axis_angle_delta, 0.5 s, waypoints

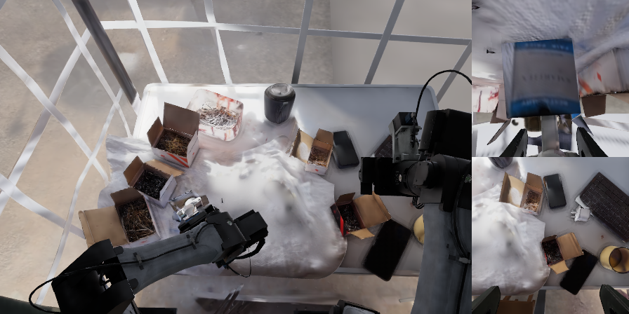R 272 -301 303, 45 -2 -89, -2 -100 1, 92. L 242 110 105, 57 50 -65, -62 78 6, 46. Camera -6 -19 903, 47 2 -88, 2 -100 -2

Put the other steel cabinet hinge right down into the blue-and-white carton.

right position: 0.0 0.0 0.0; rotation: -0.27 -0.92 0.28 0.1
left position: 0.0 -0.7 2.8; rotation: -0.56 0.83 0.04 31.8; gripper: 4.8
